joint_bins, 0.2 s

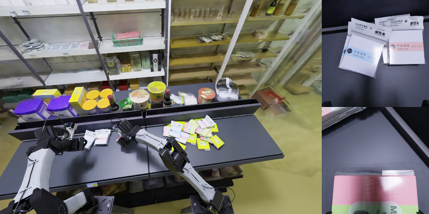R joints 53 147 126 -35 -5 -7, 366 202 36, 27 50 -82, 88 -48 0, 76. L joints 31 71 56 -45 17 26, 282 426 160, 55 0 -84, 1 -100 1, 90. Camera -48 -52 854, 65 0 -76, -1 -100 -1

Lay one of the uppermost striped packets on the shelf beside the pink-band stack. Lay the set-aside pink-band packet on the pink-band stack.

128 131 126 133 127 128 96 128 128 128 128 128 128 249
